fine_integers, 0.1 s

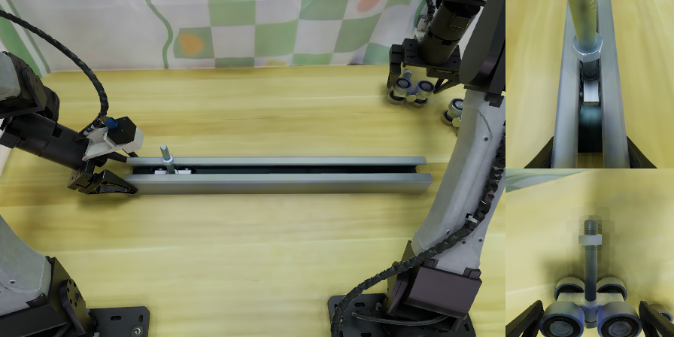R 435 -372 40, 9 -2 -100, -22 -98 0, 91. L 252 178 25, -3 -70 -71, -100 4 1, 55. Camera -87 -3 554, 54 -4 -84, -5 -100 2
43538,-37154,4015,31054,-3472,1430,9102,25220,17835,2499,17240,-17866,7062,5515

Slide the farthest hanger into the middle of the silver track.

43219,-37037,3323,31139,-3454,1306,9284,25221,17837,2496,17233,-17880,7082,1339
